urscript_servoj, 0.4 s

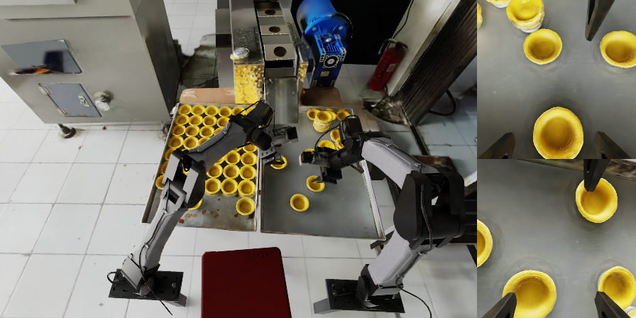R joints 6 104 76 -48 -25 -84, 373 -206 70, 16 46 -87, 98 2 19, 76. L joints -35 143 133 -47 29 42, 441 -89 75, 9 -65 -75, -100 -8 -6, 75. Camera -101 30 814, 57 4 -82, 5 -100 -1
servoj([0.1064, 1.8099, 1.3310, -0.8412, -0.4422, -1.4740]) # right
rq_move(45) # right
servoj([-0.6184, 2.4940, 2.3140, -0.8257, 0.4997, 0.7392]) # left
rq_move(46) # left

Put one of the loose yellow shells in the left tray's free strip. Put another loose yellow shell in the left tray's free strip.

servoj([0.0687, 1.8626, 1.3660, -0.9682, -0.5017, -1.6043]) # right
rq_move(44) # right
servoj([-0.6378, 2.6103, 2.5008, -0.9391, 0.4512, 0.7187]) # left
rq_move(44) # left
